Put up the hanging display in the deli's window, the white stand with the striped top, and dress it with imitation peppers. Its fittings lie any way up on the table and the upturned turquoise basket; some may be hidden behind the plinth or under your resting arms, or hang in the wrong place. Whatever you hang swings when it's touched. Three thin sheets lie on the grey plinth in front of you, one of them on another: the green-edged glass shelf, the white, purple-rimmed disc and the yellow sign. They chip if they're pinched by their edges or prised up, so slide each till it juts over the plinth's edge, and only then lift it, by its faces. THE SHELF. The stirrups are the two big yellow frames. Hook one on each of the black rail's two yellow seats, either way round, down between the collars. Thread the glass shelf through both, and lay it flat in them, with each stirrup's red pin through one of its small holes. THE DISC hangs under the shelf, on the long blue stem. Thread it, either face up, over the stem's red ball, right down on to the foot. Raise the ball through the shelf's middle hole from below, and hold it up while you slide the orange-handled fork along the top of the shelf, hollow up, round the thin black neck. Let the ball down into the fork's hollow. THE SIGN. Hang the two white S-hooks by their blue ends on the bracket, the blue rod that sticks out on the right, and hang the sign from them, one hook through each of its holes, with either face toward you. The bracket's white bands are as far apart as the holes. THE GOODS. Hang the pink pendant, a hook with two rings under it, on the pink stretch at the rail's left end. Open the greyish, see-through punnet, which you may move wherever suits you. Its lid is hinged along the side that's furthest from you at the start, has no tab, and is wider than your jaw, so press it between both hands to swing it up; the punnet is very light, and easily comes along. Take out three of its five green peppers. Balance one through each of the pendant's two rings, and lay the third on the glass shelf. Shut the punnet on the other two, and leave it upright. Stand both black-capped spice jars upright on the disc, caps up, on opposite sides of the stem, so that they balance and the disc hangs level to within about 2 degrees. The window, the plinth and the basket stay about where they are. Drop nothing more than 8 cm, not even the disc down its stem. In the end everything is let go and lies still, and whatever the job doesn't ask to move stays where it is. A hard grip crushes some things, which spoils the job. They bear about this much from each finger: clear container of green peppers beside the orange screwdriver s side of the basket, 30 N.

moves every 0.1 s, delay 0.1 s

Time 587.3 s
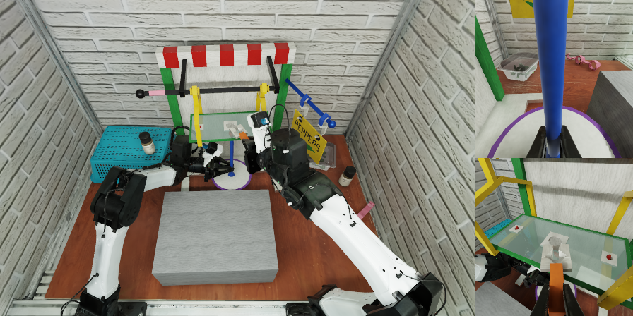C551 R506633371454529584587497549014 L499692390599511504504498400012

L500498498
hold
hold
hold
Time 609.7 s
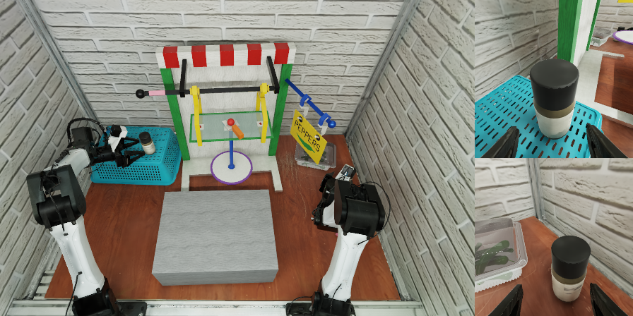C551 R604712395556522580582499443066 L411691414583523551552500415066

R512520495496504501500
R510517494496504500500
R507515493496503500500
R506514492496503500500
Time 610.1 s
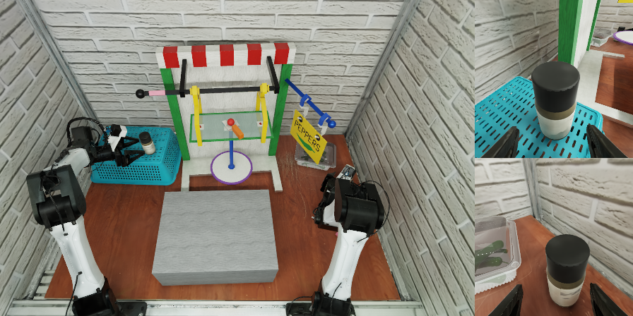C551 R606713396557522579581499442066 L411691414583523551552500415066

R505515492496503500500
R505515492496503501500
R505515492496502501500
R504513493496502501500
R503510494497502500500
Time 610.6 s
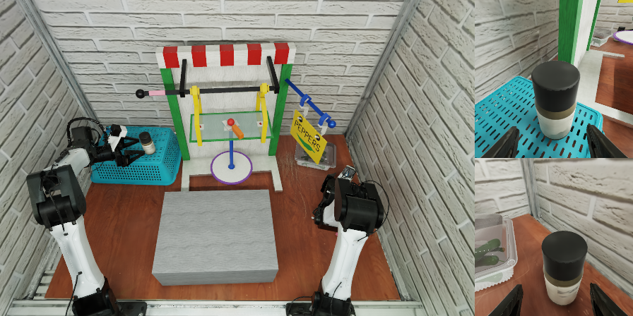C551 R607715395558523578581499441066 L411691414583523551552500415066

R501507495
R500506496
R499503497
R499501499
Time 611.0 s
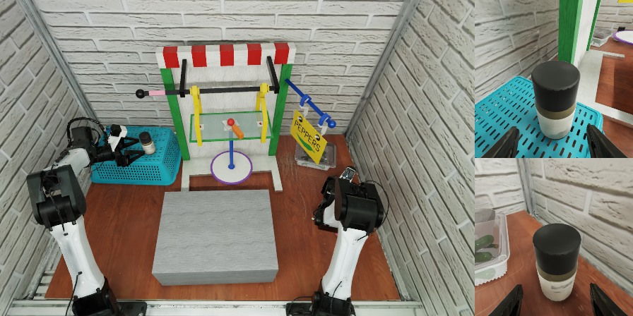C551 R607717394559525577580498439066 L411691414583523551552500415066

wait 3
R503502505 L505501502
R507503510 L509503504
R511505516 L513504506
R513504519 L514506507
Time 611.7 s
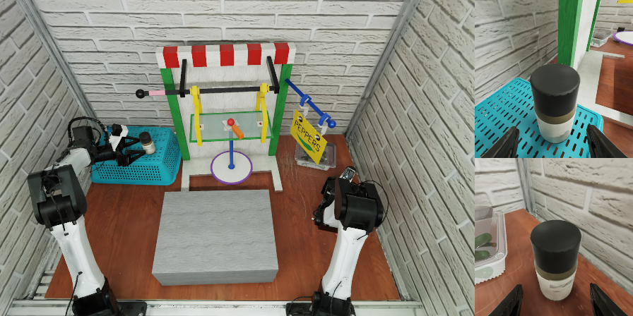C551 R608718395560525576579498439066 L412691415583522550552501414066

R509502515501499499500 L509508505
R507502513 L506510504
R506503512 L504511504498498500500
R507501513 L504511504498498501500
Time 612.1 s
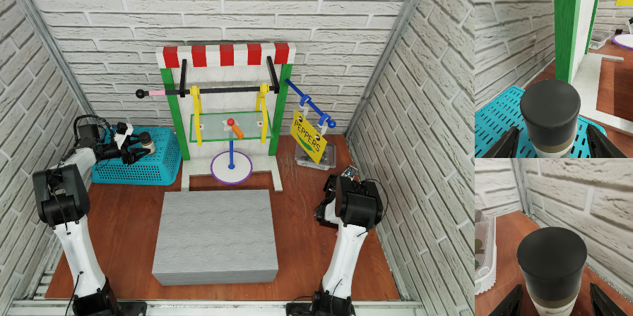C551 R612719398561524576578498438066 L416690417584521549550501414066

R506500512 L504511504498498501500
R503500509 L505511504498498501500
R501500507 L505510504498497501500
R500500505 L505511505498497502500
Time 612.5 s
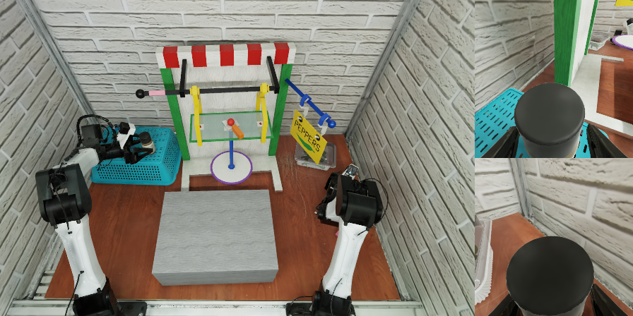C551 R613720401561524576578498438066 L418691417585520549550501413066

R500500505 L504511504498497502500
R500500504 L502510504498497502500
R500500502 L499509503498497502500
L497509502498497502500
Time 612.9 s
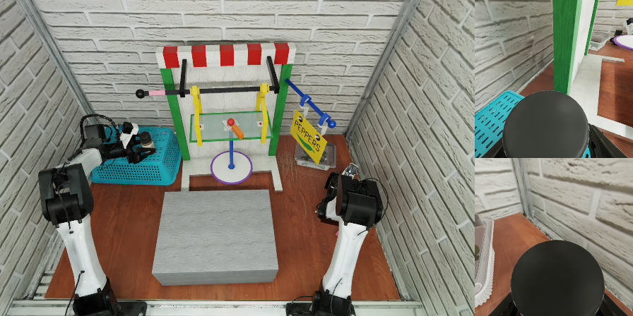C551 R613720402560524577579498439066 L420691418585520548549501413066

L497509502498497502500
L497508502499497502500
L498507501499498501500
L498506500
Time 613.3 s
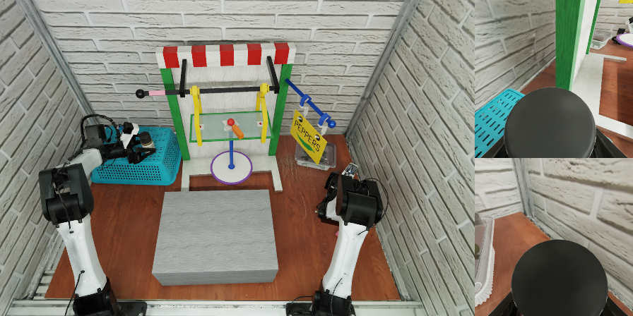C551 R613720402559524577580497440066 L420693419584522550551500414066

L499503500
hold
hold
hold
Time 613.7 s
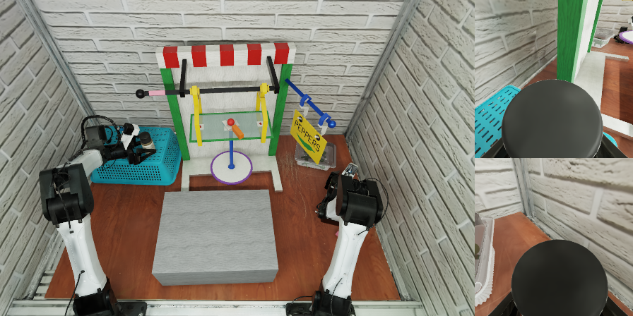C551 R613720402559524577580497440066 L420694419584522550551500414066

R500500500501500500460 L500500500500500500460
R500500500501500500460 L500500500500500500460
R500499500501500500460 L500500500500500500460
R500499500501500500460 L500500500500500500460
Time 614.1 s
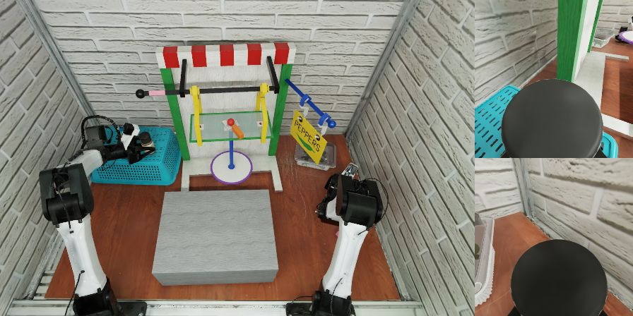C551 R613720402559524577580497440042 L420694419584522550551500414042

R500500500501500500460 L500500500500500500460
R500499500501500500460 L500500500500500500460
hold
hold
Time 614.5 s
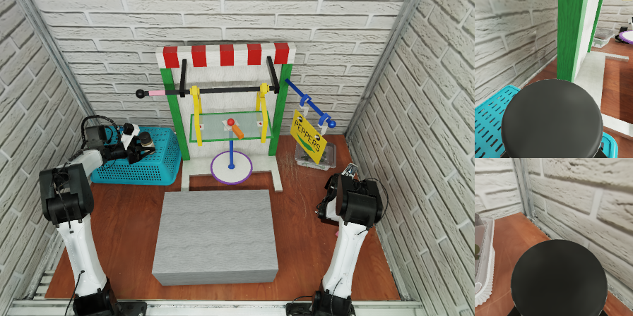C551 R613720402559523577580498440042 L420694419584522550551500414043

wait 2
R500492500 L504485498
R500484500 L509471495500502500490
R499476499 L521465490500505500490
R499468498 L533459485500508500490
R499467498 L532459486502508500490
R487463496503496499490 L534458486505509501490
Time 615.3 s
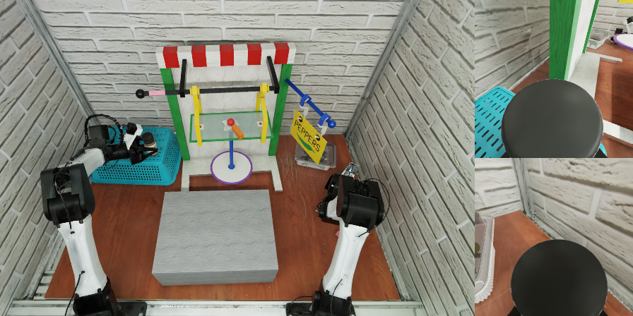C551 R613718401559526576580497440042 L425693416585524546549494413043

R475464492503492499490 L531458487507508501490
R467465490503490499490 L529459488508508500490
R459469498504488499490 L530460488509508500490
R453476505504487499490 L534462487508509500490
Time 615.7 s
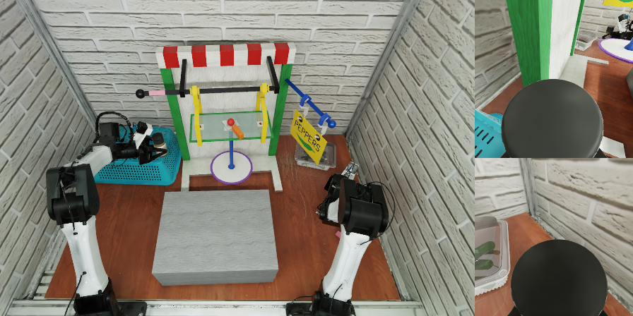C551 R608712397555527579582497443042 L434691413588525539542493410043

R449484507504487499490 L536465486507510500490
R465485505504491498490 L526467489507508499490
R466483505505492498490 L525466490508507499490
R465481507507492498490 L525464491509508499490
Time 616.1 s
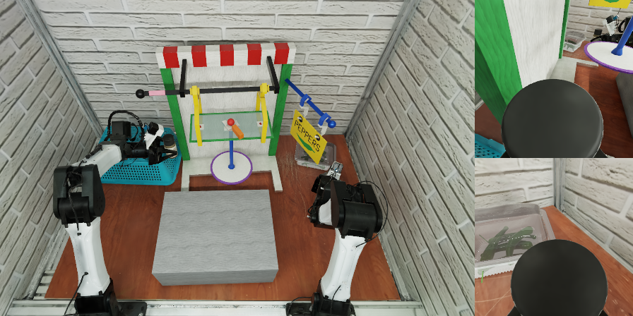C551 R593714398544529585589497455042 L446690410591525531534492406043

R458484507507491498490 L531463490509509499490
R466484506506493498490 L524463492509508498490
R467486505506493498490 L526461490509508498490
R466490504505493499490 L526461489509509497490
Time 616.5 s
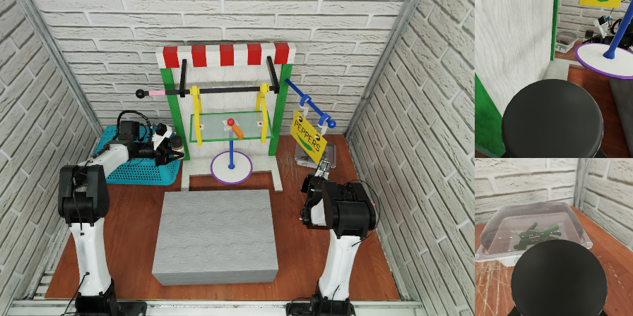C551 R581713400535527590593497464042 L453690407593526526529492404043

R459493505504492499490 L529461486509510497490
R467494504504494499490 L523461489509508497490
R467492504503493499490 L525460485509509496490
R467489505504493499490 L525459483509509496490
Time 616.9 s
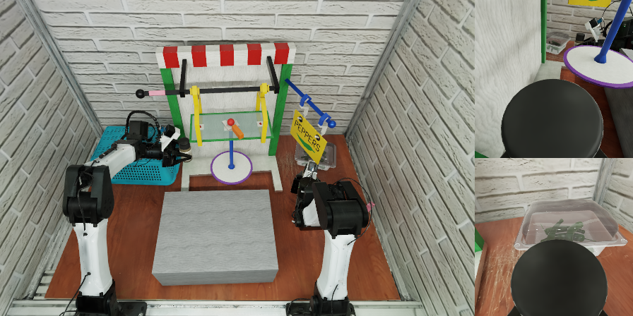C551 R569714401527527592596497473042 L460690405594526520523492403043

R460487507504492499490 L527459479509510496490
R467487506504493499490 L522459482509509495490
R467480509504492499490 L524461482508509495490
R468475511504491499490 L524464483507509496490
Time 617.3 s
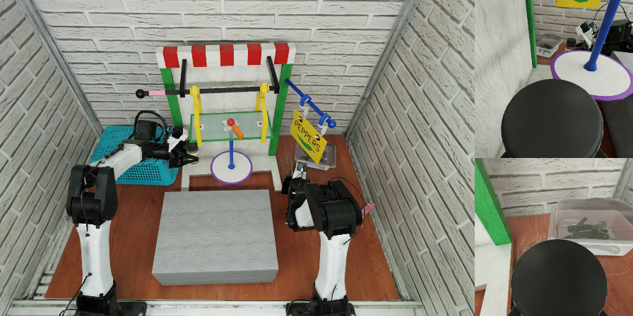C551 R559714401519527594598497481042 L467688402595525515518493402043

R461469513504489500490 L528466482506510496490
R457458513505485500490 L528465483506509496490
R458448512506483501490 L525465487507508496490
R462441512506483501490 L521465491507507496490
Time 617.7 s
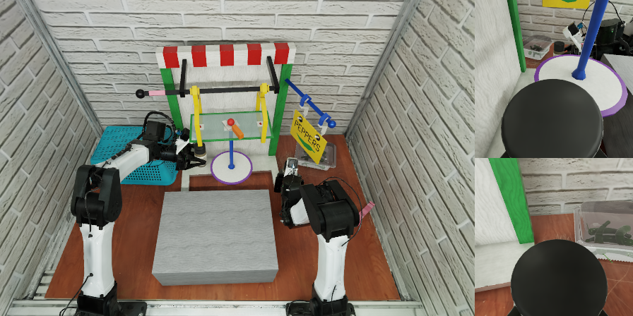C551 R549711403510528595600497491042 L474688397596526509511492401043

R465439508506482501490 L518465494507505497490
R464441504504480500490 L519466494507505498490
R467448499503480500490 L518469494506504498490
R465451492503479500490 L519471494505504499490
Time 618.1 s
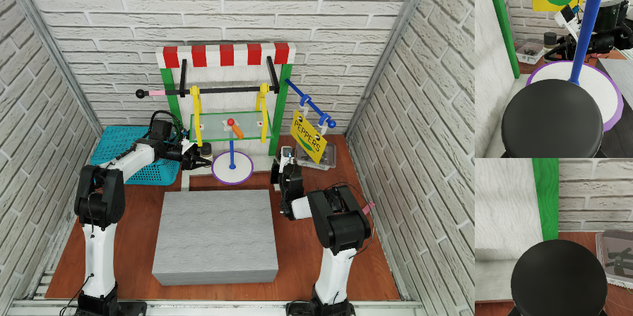C551 R541697406494525597600499506042 L480686395597525505507494400043

R463453486503479500490 L519472495505503499490
R466457484503480500490 L517472496505503499490
R461459480503481500490 L519473495505503500490
R458463478503482500490 L521473495505503500490
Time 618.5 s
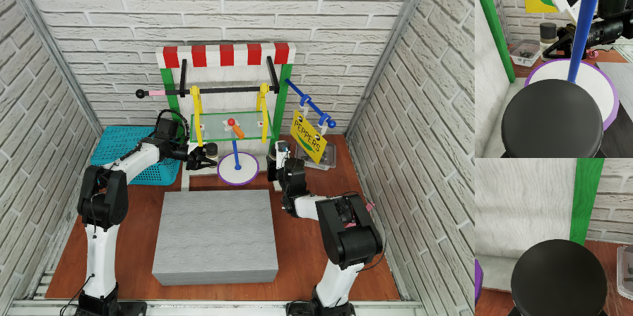C551 R533689402477526594597499523042 L484685394596527503505494400043

R462468480503485499490 L520474495504503500490
R462471481503487499490 L514478496503502499490
R464473482502489499490 L507481498503501499490
R463473483502491500490 L502484500
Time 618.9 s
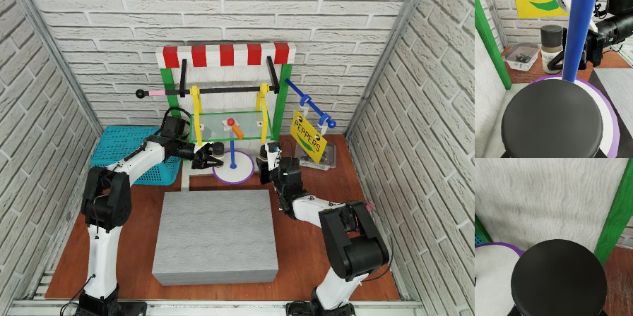C551 R521685396464529589593499538042 L490682392596528501503496400043

R465470485503492500490 L501484501503501499490
R469468488505493501490 L500484501503500499490
R477467492506495502490 L500485500
R483467495507496502490 L500487500
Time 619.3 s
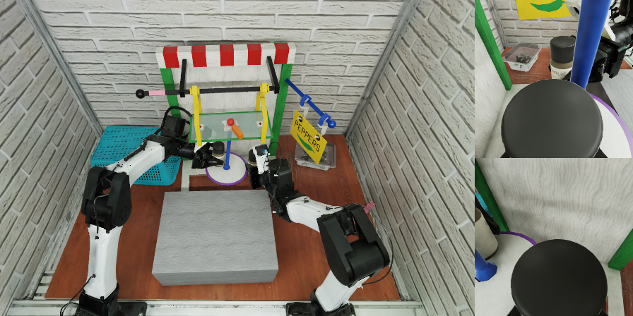C551 R513686392459532585590499544042 L490681393596528502503496400043

R484466496507497502490 L500487500
R482466495507496502490 L500488499
R480465494507496502490 L500489499
R480464494507496503490 L500490498
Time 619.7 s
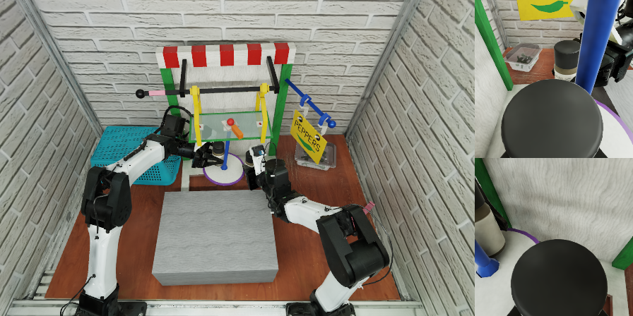C551 R511686391459534585590498544042 L490681393596528502503497400043

R478463494507495503490 L501490498
R477463493507494504490 L501491498
R477462493508493504490 L502492498
R478462493508493505490 L503492498502502498490
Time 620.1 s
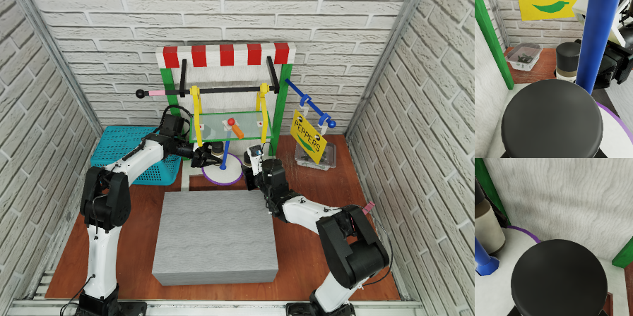C551 R510686390461536585590497543042 L489680393596529503504497400043

R479462494508493505490 L503494498502502498490
R480462495508493505490 L504496498
R480462495508493505490 L503496498
R480462494509493506490 L503496498
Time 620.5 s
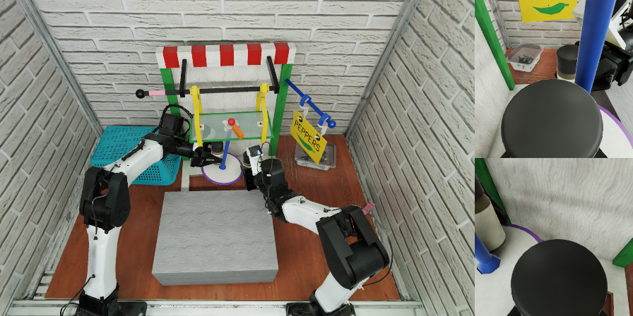C551 R509686390461537584590497543042 L489680393596528503504497400043

R480462494509493506490 L503496498
R481464495509493506490 L503497498
R483470497507494506490 L503498498
R497485502504499503490
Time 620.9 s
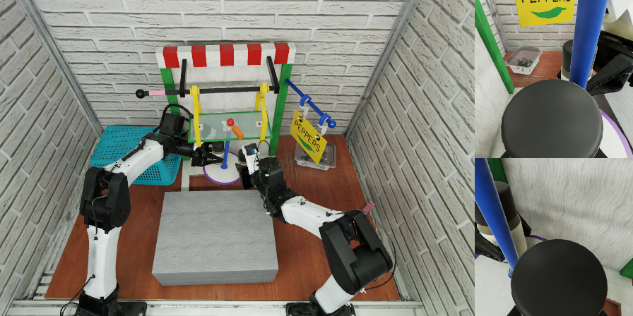C551 R503678388453530583586497550042 L491678392596527501502499400043

R512504506499504500490 L494503504
R516513507497506498490 L493504505499497502490
R514514505496506498490 L494504505499497502490
R508514502496504498490 L494504505499498502490
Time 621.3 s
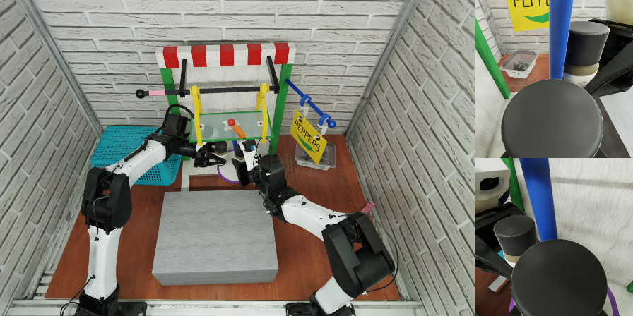C551 R502673388450524583585498552042 L492677391597526499500499400043

R505514500497503498490 L495504504499498502490
R503514499497502497490 L496504503
R502513499497501498490 L498506501
R501510499497500498490 L500506500
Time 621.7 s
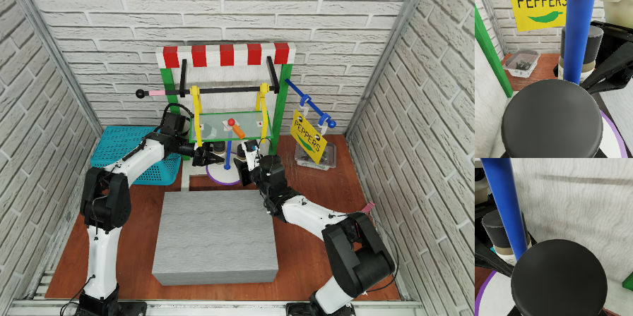C551 R503674389453525584587498550042 L491677392597526501501499400043

R500507499 L500505500
R500505499 L500504500
R499503500 L501503500
L501503500
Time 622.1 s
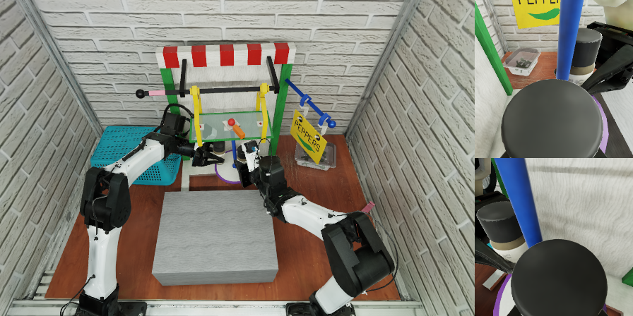C551 R503676389453528584587498549042 L491678392596527501501499400043

L501502500
L501502500
R499498500 L501502500
R499498500
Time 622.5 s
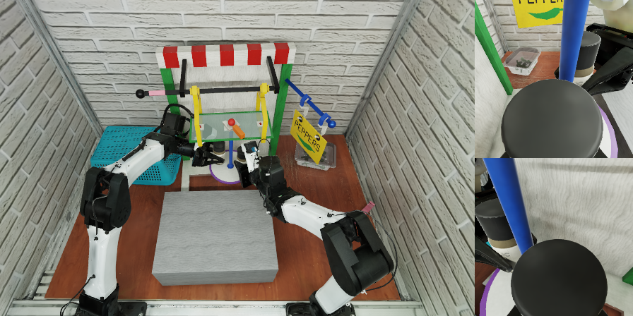C551 R503677389453529584587498549042 L490678392596527501502499400043

R500498500
R500498500
R500498500
R500498500
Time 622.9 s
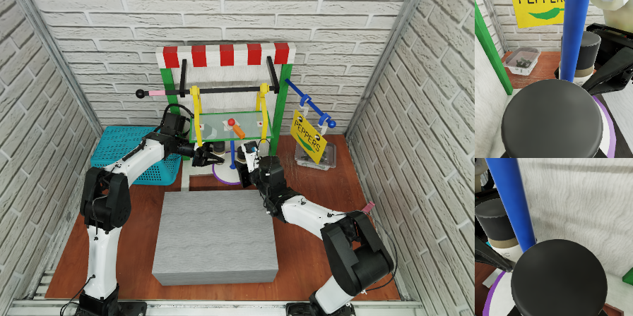C551 R503677389453529584587498549042 L490678392596527501502499400043

hold
hold
hold
hold
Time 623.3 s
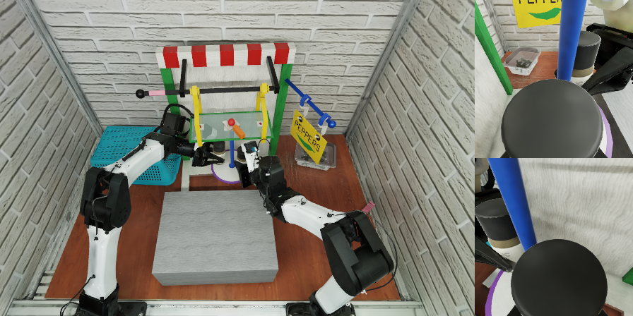C551 R503677389453529584587498549042 L490678392596527501502499400043

R500498500
hold
hold
hold
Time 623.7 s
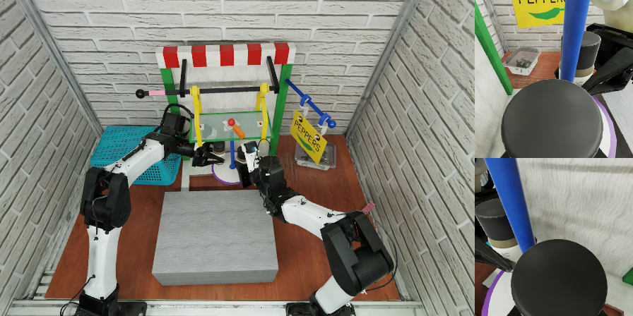C551 R503677389453529584587498549042 L490678392596527501502499400043

hold
hold
hold
hold
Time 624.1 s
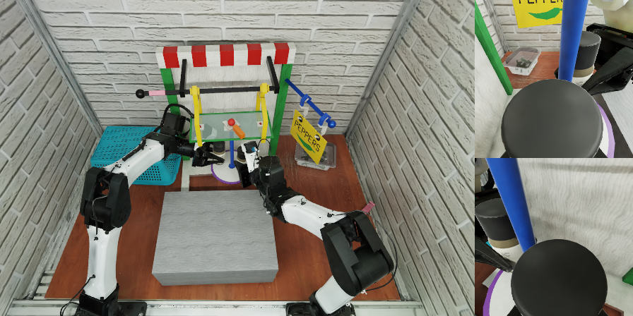C551 R503677389453529584587498549042 L490678392596527501502499400043

hold
hold
hold
hold
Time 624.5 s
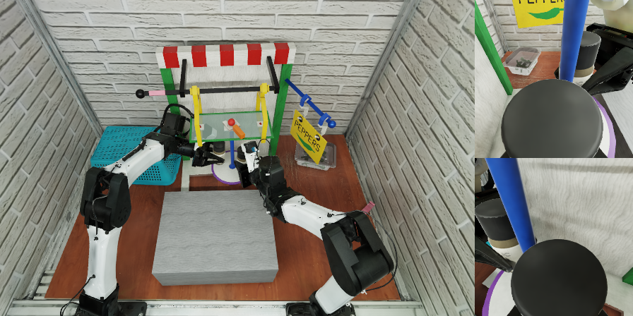C551 R503677389453529584587498549042 L490678392596527501502499400043

hold
hold
hold
hold
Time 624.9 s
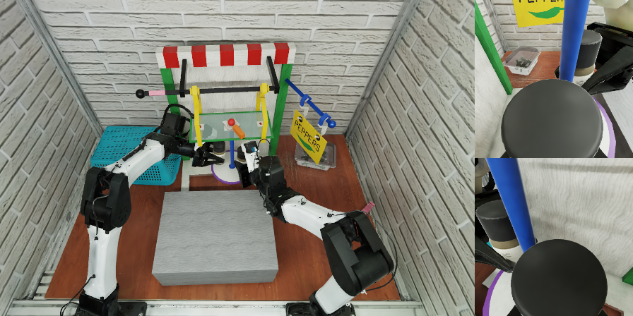C551 R503677389453529584587498549042 L490678392596527501502498400043

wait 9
R500500500 L500500500
R501501501501500500490 L501501500500500499490
R501503501502500500490 L501502501
R502504502 L501503501501500499490
R502506502 L500506500
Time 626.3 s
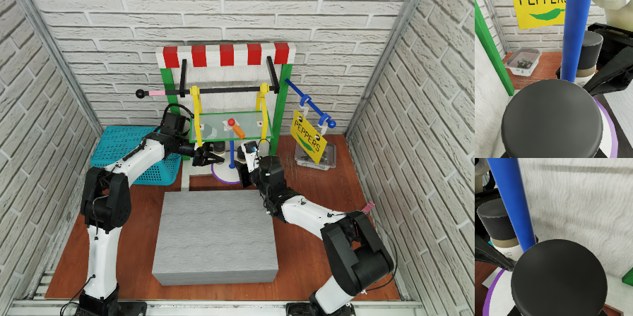C551 R503676389453527584587497549042 L491677393596527502502501400043

R503508502502501500490 L501507499500500499490
R502510501 L501509498
R502512501 L501510498
R502513502 L500511497498500499490
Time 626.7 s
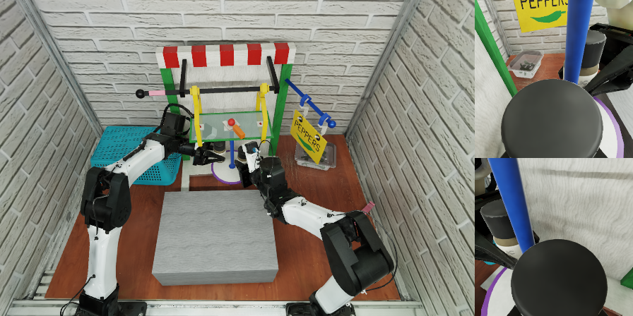C551 R504676389453525585587497549042 L491677394597525503502503400043

R502514503500501499490 L500511497
R502516503 L500512497
R501518502 L500510497
R501520502 L500511496
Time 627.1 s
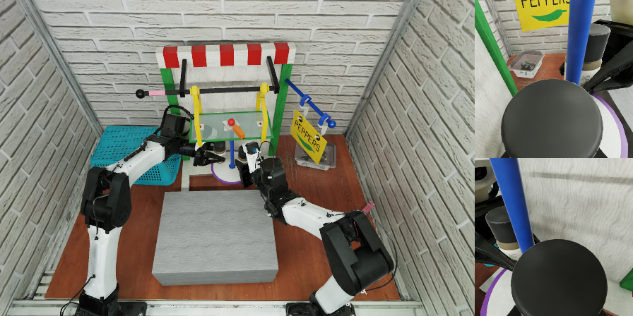C551 R504676389453523585587496549042 L491678394597525503502504400043

R501520502 L499513496497500500490
R501518502 L499513496497500500490
R501517502 L499511496496500500490
R501516502 L499509496497500500490
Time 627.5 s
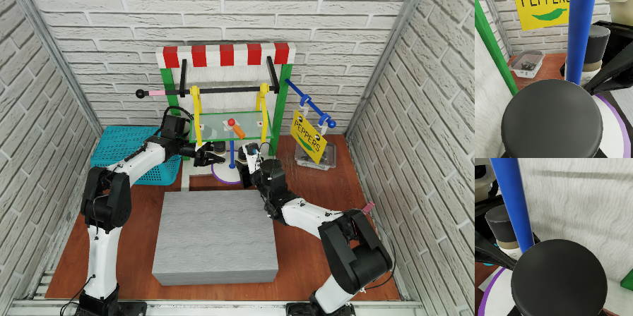C551 R504677389453523585587496549042 L491679395597524504503505400043

R501517502 L499509496497500500490
R501517501 L499509495496501500490
R501515501 L500507496497501500490
R501509501 L500502497
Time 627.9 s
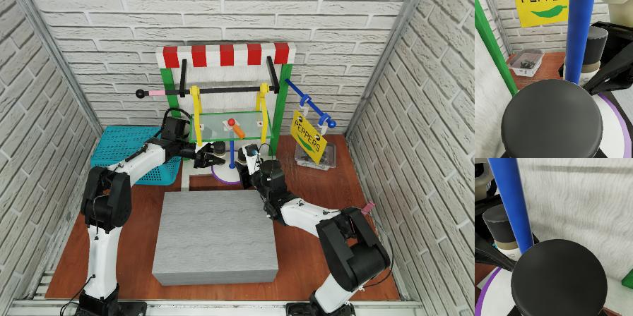C551 R504681389453525585587496549042 L491681394597524503503503400043

R501502501 L500501497
L499501498
hold
hold
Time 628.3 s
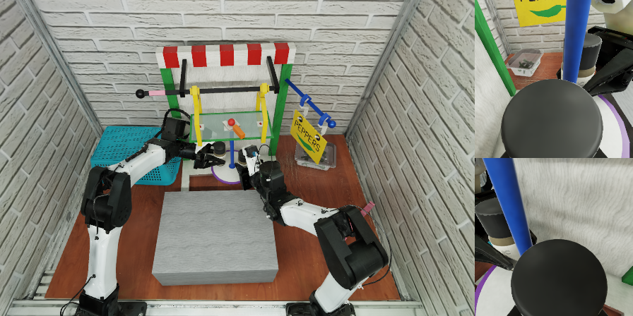C551 R504681389454525585587496549042 L491681394597524503502503400043

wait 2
R500500500500500500514 L500501499499500501514
R500500500500500500508 L500500500500500501508
R500500500500500500507 L500500500500500501507
R500503499
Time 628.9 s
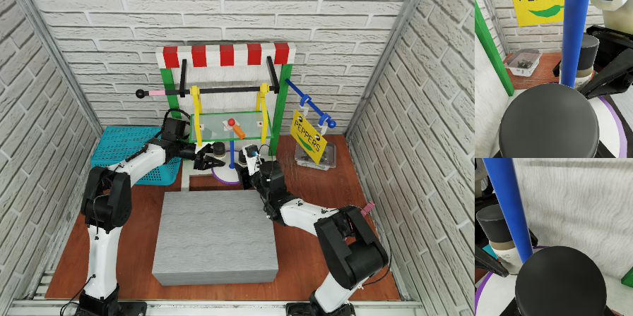C551 R504680390454523586587496548050 L491682393597524502502501400050

R500504499
R500505499 L500499502
R500505499 L500499503
R500505499498500499518 L500498503501499500518
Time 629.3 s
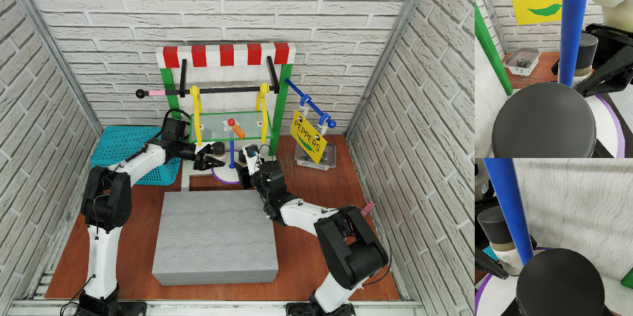C551 R504680390454523586587496548050 L491682393597524501501501400050

R500504499498500499518 L500499503501499500518
R500504499499500499510 L500500502501499500510
R500502499 L500500502
hold
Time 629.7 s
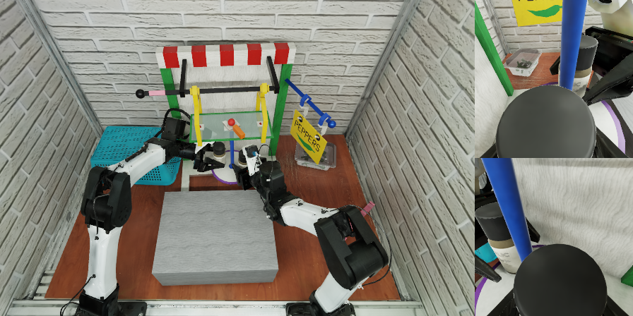C551 R504681390454525585587496548067 L491681393597524502501501400067

hold
R502499494 L494501501
R505498490 L488501500
R508495485 L484502499
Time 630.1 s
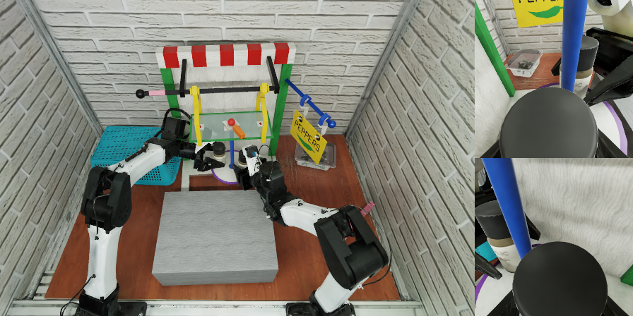C551 R505682389454526585587496548067 L491681393597524502501503400067

R509487484 L479501498
R509482484503500502500 L477501497
R509483484503500502500 L478499494
R512486479 L477497492498502499500
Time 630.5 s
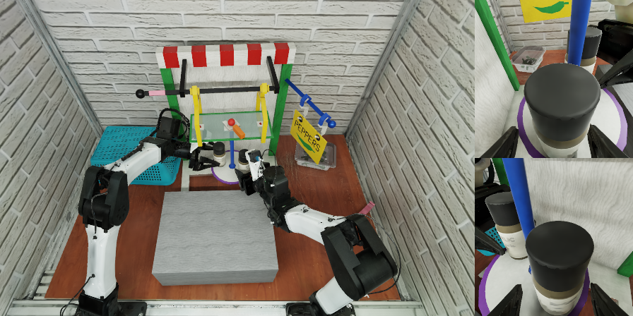C551 R507681384454526585587496548067 L486682395597525504504503400067

R515487474 L476495491498503499500
R516485471 L475493491498503499500
R515485474 L477491492499503498500
R512488478 L481491492499503498500
